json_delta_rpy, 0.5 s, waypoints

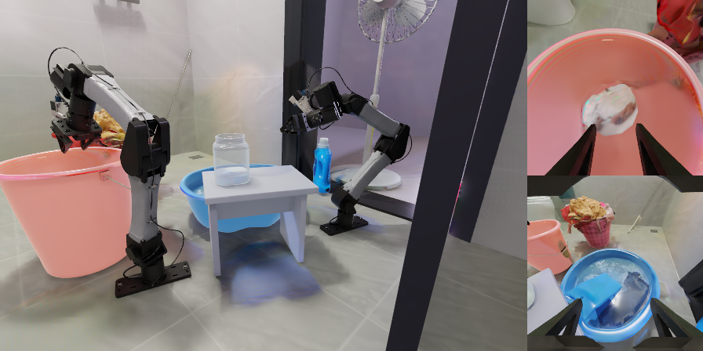R 152 -175 383, 78 51 -37, 54 -84 -2, 92. L 225 515 362, 49 35 -80, 58 -82 0, 52. Camera -700 341 533, 85 -41 -32, -43 -90 0

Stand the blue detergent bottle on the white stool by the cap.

{"right": {"position": {"x": 86.4, "y": -143.4, "z": -46.7}, "rotation": {"roll": 0.2, "pitch": -3.6, "yaw": -37.6}}, "left": {"position": {"x": 0.3, "y": -0.6, "z": 0.1}, "rotation": {"roll": 0.0, "pitch": 0.0, "yaw": 0.1}, "grip": 0.58}}
